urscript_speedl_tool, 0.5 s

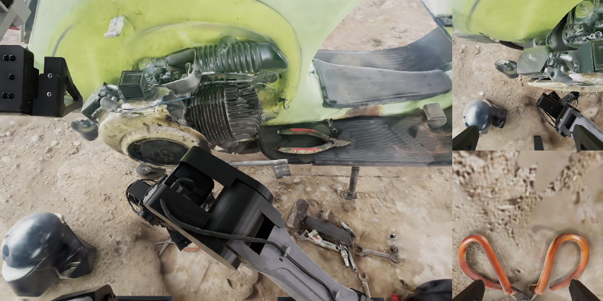R -118 711 165, 8 100 4, 58 -2 -81, 82. L -253 239 226, -1 87 49, 100 1 0, 92. Camera 755, 1 86 52, 100 -1 0

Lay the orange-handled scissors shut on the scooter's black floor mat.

speedl(in_tool([0.005, 0.000, 0.006, 0.00, -0.03, 0.00]), a=5) # right
rq_move(25) # right
speedl(in_tool([0.000, 0.000, 0.000, 0.00, 0.00, 0.00]), a=5) # left
rq_move(0) # left
